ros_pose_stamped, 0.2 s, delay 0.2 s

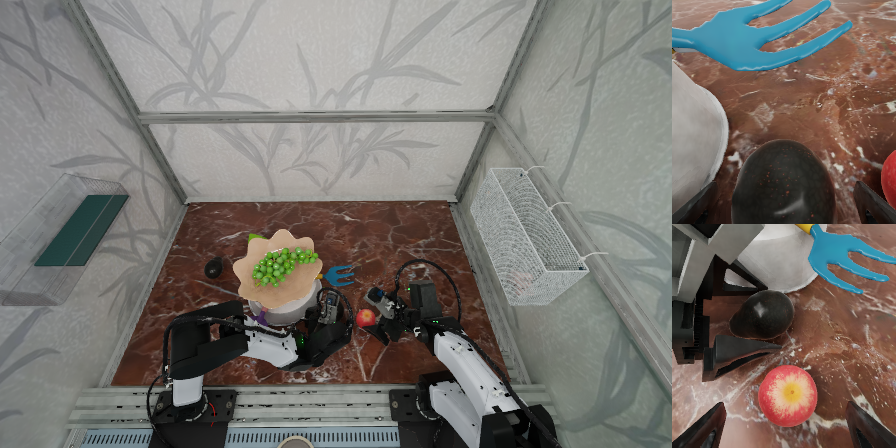R 208 -167 84, 38 67 -64, 87 -49 0, 85. L 240 -55 34, 82 -26 -51, -30 -96 2, 93. Camera -126 -63 886, 64 0 -76, 0 -100 0
right_pose: {position: {x: 0.2075, y: -0.1672, z: 0.0844}, orientation: {x: -0.783, y: -0.456, z: -0.364, w: 0.214}}
right_gripper: {position: 0.0851}
left_pose: {position: {x: 0.2400, y: -0.0554, z: 0.0337}, orientation: {x: 0.858, y: -0.126, z: 0.491, w: 0.081}}
left_gripper: {position: 0.0932}

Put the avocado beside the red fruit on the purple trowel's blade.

right_pose: {position: {x: 0.2076, y: -0.1670, z: 0.0846}, orientation: {x: -0.783, y: -0.456, z: -0.364, w: 0.215}}
right_gripper: {position: 0.0849}
left_pose: {position: {x: 0.2401, y: -0.0541, z: 0.0345}, orientation: {x: 0.858, y: -0.125, z: 0.491, w: 0.080}}
left_gripper: {position: 0.0530}
